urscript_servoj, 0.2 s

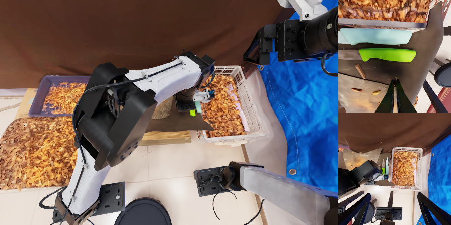R joints -12 76 99 -84 -7 -12, 274 -269 331, 49 2 -87, 3 -100 -1, 95. L joints -50 132 107 -63 0 39, 295 -116 39, 3 -3 -100, -100 -1 -3, 7. Camera 60 8 549, 39 -12 -91, -14 -99 7
servoj([-0.2097, 1.3295, 1.7232, -1.4667, -0.1180, -0.2094]) # right
rq_move(0) # right
servoj([-0.8667, 2.3089, 1.8723, -1.0951, -0.0023, 0.6867]) # left
rq_move(236) # left

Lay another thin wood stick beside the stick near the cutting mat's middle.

servoj([-0.8489, 2.1858, 1.8584, -1.0992, 0.0009, 0.7066]) # left
rq_move(252) # left
